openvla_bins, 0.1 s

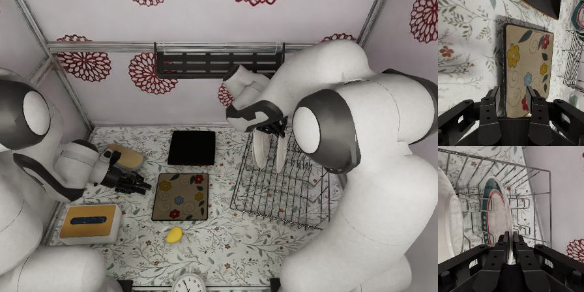R 233 -46 960, 60 54 59, 76 -18 -62, 5. L -284 162 953, 74 43 51, 67 -48 -56, 37. Camera 903, 0 -64 -77

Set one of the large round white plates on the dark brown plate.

127 120 121 128 130 127 0 128 128 128 128 128 128 121
